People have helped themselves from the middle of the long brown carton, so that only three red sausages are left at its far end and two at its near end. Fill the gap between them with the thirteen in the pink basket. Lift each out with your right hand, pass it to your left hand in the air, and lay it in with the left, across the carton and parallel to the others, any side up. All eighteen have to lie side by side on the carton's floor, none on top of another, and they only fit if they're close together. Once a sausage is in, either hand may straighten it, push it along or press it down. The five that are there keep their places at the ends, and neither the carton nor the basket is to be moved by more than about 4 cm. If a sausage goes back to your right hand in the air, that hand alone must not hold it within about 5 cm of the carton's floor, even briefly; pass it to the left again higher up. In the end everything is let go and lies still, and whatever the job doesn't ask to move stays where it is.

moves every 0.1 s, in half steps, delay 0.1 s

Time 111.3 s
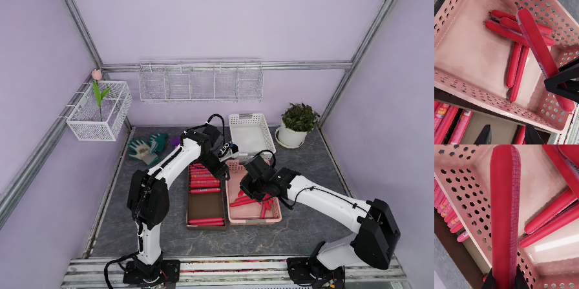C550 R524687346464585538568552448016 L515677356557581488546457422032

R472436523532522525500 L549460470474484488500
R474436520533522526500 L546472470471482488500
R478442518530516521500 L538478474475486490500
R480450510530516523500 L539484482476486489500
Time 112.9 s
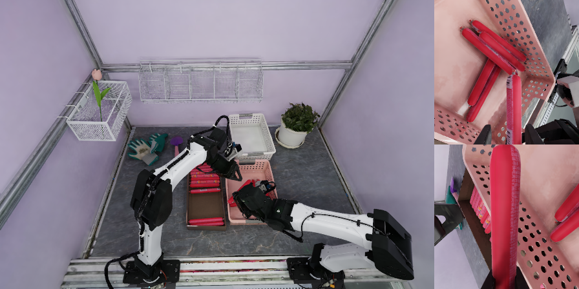C550 R518688341458565563545575452016 L523680354567572484556436448032

R496454515516506512500 L507472485500502490500
R497456513514506511500 L507472485500502490500
R497462510511504509500 L507476485501500493500
R497476508508502506500 L506484489
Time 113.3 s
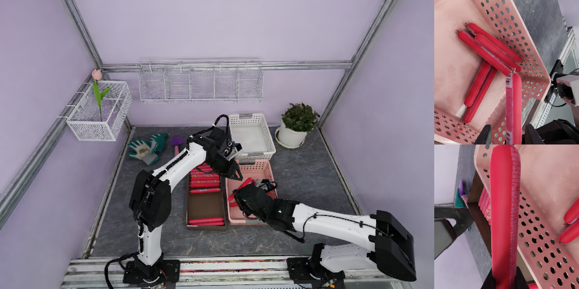C550 R518683342457560567541579455016 L524677353570570484554434448032

R496488502 L505496494
R496494502 L502504497
L500508500
L500506500
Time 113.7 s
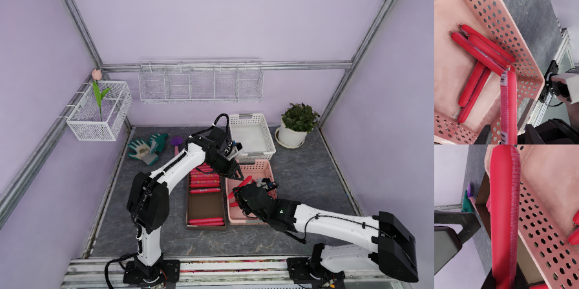C550 R518682343456558568539581457016 L524676352571569484553433448032

L500504500
L500504500
L500504500
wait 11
L512514497498504503500
L523526493495506504500
L534538489492508504500
L539540492491508505500
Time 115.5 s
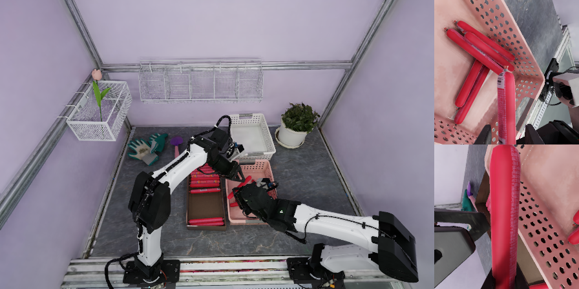C550 R517682342456558568540581457016 L527679350569570480553433448032

L529522502496504502500
L517506508
L505494509
L504492511
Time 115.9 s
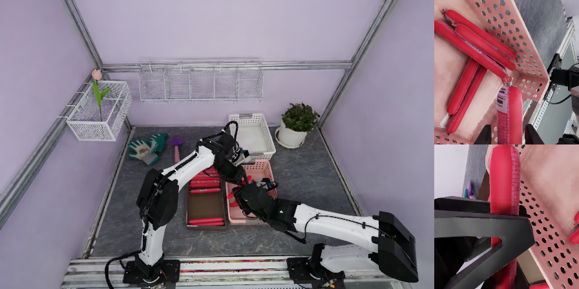C550 R517682343456558568540581457016 L530683348567570476553432449032

L504494511
L503494510
L503494510501500498478
L502498507500500500478
L502500504500500500488
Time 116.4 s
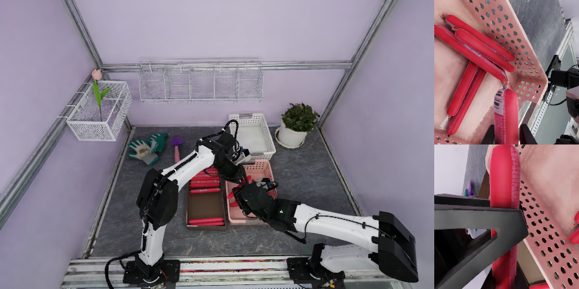C550 R517682343456558568540581457016 L530682349568570477552433448016

L501502498498500499494
R500504497498500499514 L500504500498500499494
R500504497498500499513 L500504497498500499494
R501500496501494496508 L496506499502502501504
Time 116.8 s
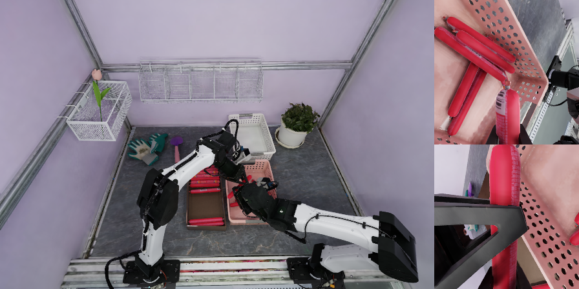C550 R517681343456558569540581457028 L531682350568570478552433448016

R503500492503488492500 L492510501503504502500
R506494482510476487500 L484514505506510505500
R510488477515466484500 L477518510512514507500
R512490469517458478500 L468518508515516509500
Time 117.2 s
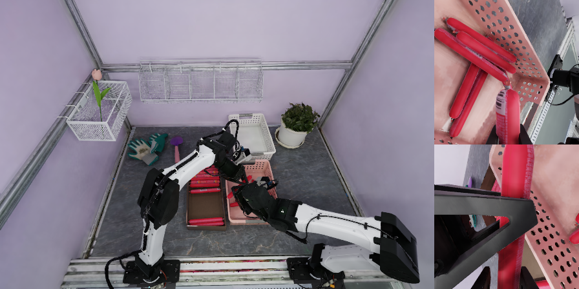C550 R517679341450557566547581466028 L530683350566571477550435443016

R510498465518452476500 L461516505517516511500
R512516471519452472500 L458514498517518511500
R517530478517450468500 L458512492519518512500
R525532491517450468500 L456508491519518512500
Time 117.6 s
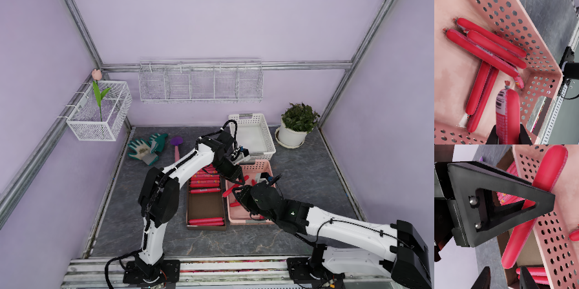C550 R518676338443555560559579483028 L527685351563575478548440436016

R529526502519448469500 L454508487519518512500
R530526503519446472500 L451504485519518512500
R526528495519444472500 L450500483520518510500
R520530488518442471500 L451490485521520509500
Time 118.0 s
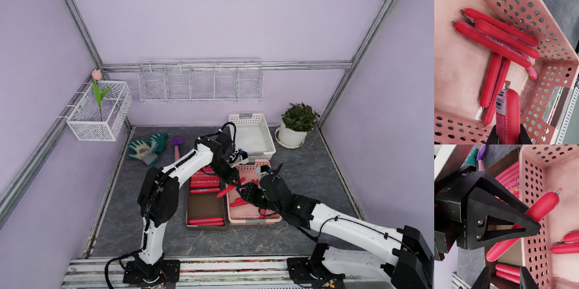C550 R523677341438557554570572504028 L522689351557579478545448428016

R518528484518440474500 L451488485523520510500
R519524485518440474500 L453488486523520510500
R519520489520442475500 L451492482520518510500
R515516491518442476500 L451494485520518510500
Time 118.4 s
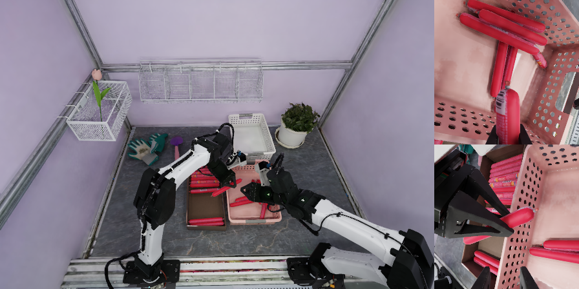C550 R527680342434562543575561527028 L518689350553583481540456419016

R512512494518440476500 L450496486520518510500
R515514494518440476500 L453500489520518510500
R516514492518442476500 L453502489520520510500
R517516491517442478500 L455504490523520510500
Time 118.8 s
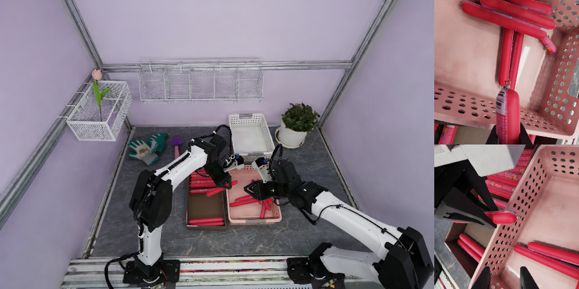C550 R530680343433566533572548551028 L513691350548586484535464413016

R517518491516442477500 L456502491523520510500
R519518492516442477500 L457502494524518508500
R520518490514442478500 L457500497524518508500
R521518489514442478500 L453504499524518508500
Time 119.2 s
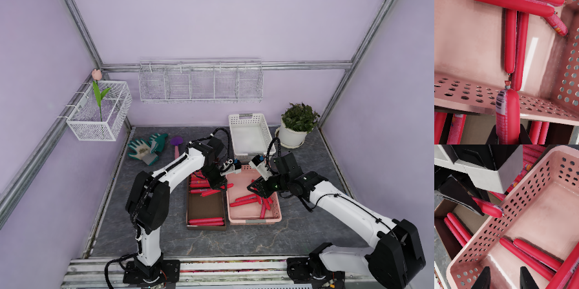C550 R534681346434572522560532574028 L508693349543589487527473408016

R521518489513442477500 L450506499524518508500
R521518489513444477500 L451508497524520508500
R521518489512444479500 L454506497524520508500
R524518488512444479500 L460504499525520507500
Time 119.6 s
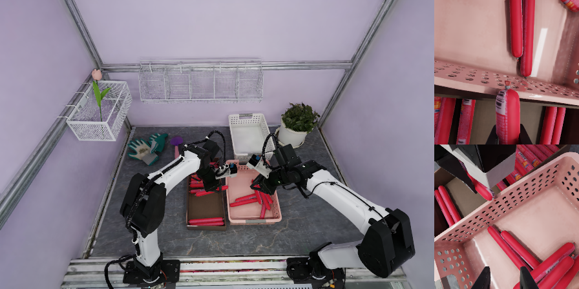C550 R536682347439577515545518587028 L502696348539591490521481404016

R524518488510444477500 L463500499527520508500
R526518490510446477500 L466500499527518508500
R527520491508448476500 L468498498524518508500
R532524492510450475500 L472496496521516506500
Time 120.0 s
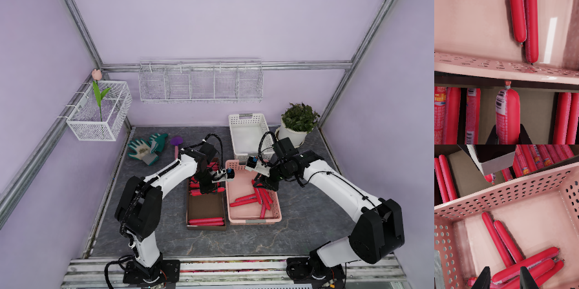C550 R539681349445583507519504598028 L498698348536593496512491401016

R531524493508452476500 L475496496518512506500
R527524488503462480500 L479494494514508505500
R525522491503464480500 L484492495510506503500
R525520491503464480500 L486490495508504503500
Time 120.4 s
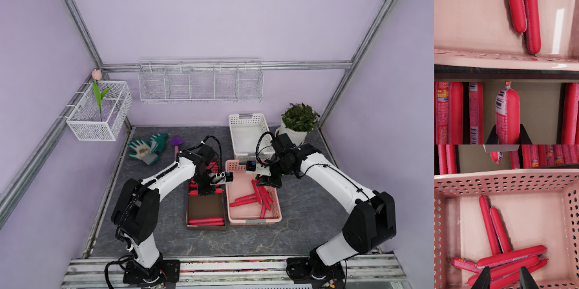C550 R542682350451587504502497600028 L497699348534594499508496400016

R521518493502470481500 L488490493506502502500
R518518494499474484500 L488490493
R513518493497478485500 L488490493
R510518490494484488500 L489490494
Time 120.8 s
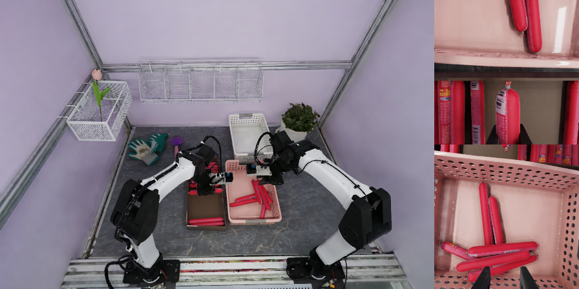C550 R543682352456590503488491599028 L497698348534594500508497400016

R508518486492490491500 L492496497
R509518485489496494500 L495500496
R508516483488498496500 L495504496
R507516485488500496500 L497502498
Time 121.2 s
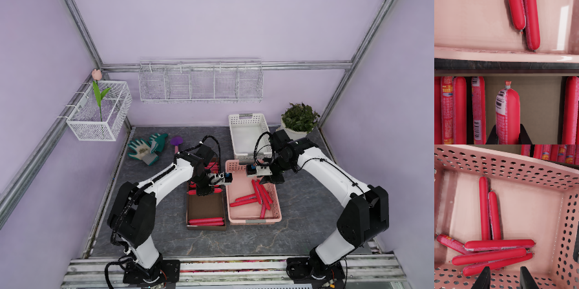C550 R544682352458591502484490598028 L496697347534594501507499400016

R505516486488500496500
R504514488490500497500
R503510492494500498500
R502504494
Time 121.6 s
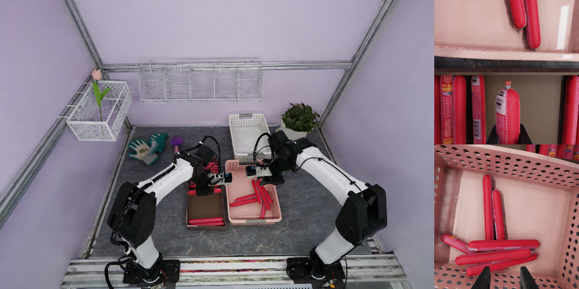C550 R544684351460591499484494598028 L496698347533594501507499400016

R501502496
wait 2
R499504504500506500500 L503508510
R500506510501514498500 L504518518
R501512508504528495500 L505538529499500502500
R504518505506542492500 L508560539
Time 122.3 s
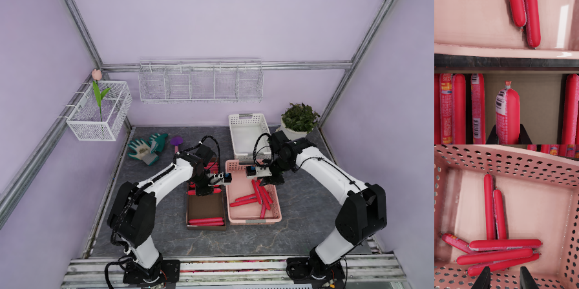C550 R545686351461592500490495599028 L495700348533595500508497400016

R504518498512552491500 L510576536
R500506497516558492500 L509578530
R499502502521562493500 L506566515
R501504506521564493500 L504558508
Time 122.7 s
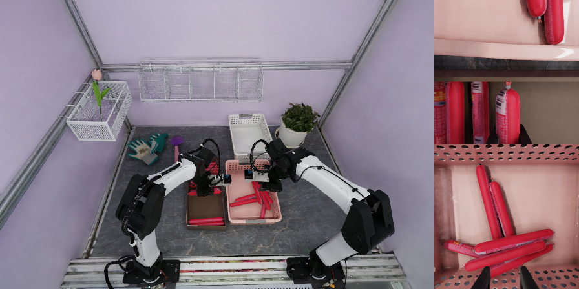C550 R545690347469594511512492599028 L495710350532595499508496400016

R501510506521566493500 L504538505
R502508507521566493500 L504526508
R504506508522568494500 L503518515
R504504508524568496500 L504514521
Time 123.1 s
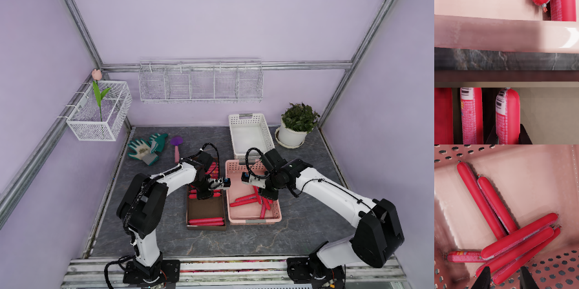C550 R545693345479595522533486593028 L495712350532595500508498400016

R505504506524568496500 L502514527
R505504506525568497500 L505512532
R505504506525570497500 L507508531
R506504505525570497500 L508506522
